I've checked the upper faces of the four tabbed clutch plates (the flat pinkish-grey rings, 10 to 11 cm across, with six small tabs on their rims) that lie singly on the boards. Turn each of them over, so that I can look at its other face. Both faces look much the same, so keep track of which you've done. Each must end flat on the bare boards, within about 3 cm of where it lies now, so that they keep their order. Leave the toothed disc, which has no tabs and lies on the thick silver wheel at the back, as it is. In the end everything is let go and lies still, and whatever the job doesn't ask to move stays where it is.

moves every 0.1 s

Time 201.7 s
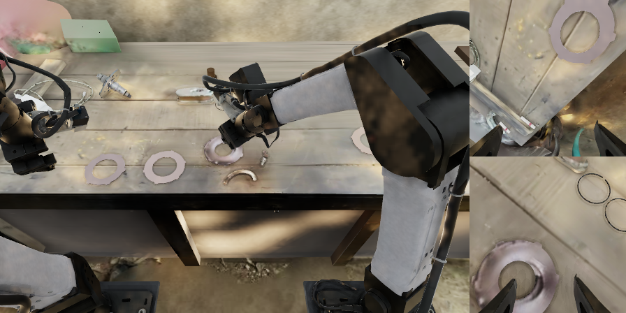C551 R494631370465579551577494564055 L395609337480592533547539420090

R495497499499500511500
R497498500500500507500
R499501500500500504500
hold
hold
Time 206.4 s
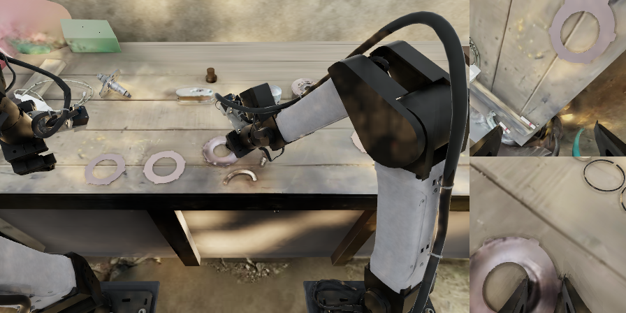C551 R494639370457573552578501563033 L395609337480592533547539420090

R502511496498500497488
R502512496498500497494
R503512496497500497494
R501495500498500497494
R499479504498500497504
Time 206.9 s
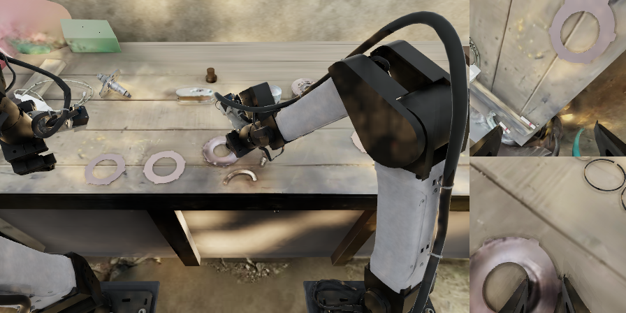C551 R494639370458575551578501563033 L395609337480592533547539420090

R496461506502499492500
R494446508508497487500
R492440515517495479500
R484435521525491475500
R482435524528490471500
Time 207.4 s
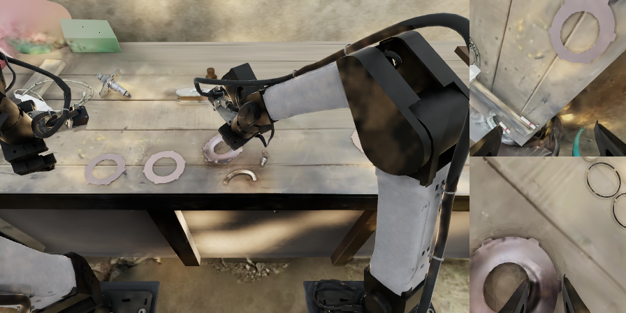C551 R493632369475584549571482568033 L395609337480592533547539420090

R486439523528491468500
R489443523528492467500
R492451522527492465500
R494462519525493463500
R495469517524493462500
